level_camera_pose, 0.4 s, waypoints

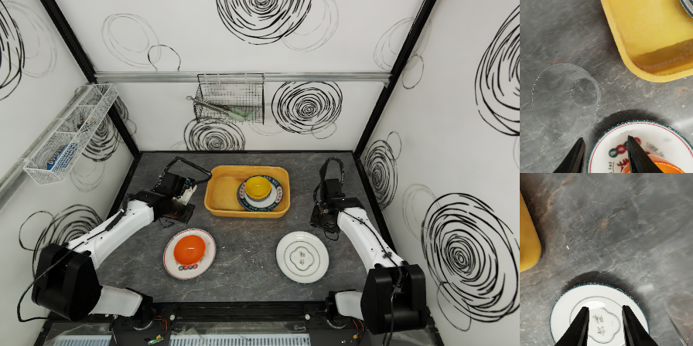R 223 769 411, -1 95 32, 93 12 -34, 35. L -271 761 450, 6 91 42, 94 10 -34, 39. Camera 883, 0 76 65, 100 -1 0
R556692353499595532593512466035 L432690363506591542594510466039

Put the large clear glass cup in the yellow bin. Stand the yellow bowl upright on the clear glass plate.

R541689371496593538594516470035 L432689368509591541594506466040
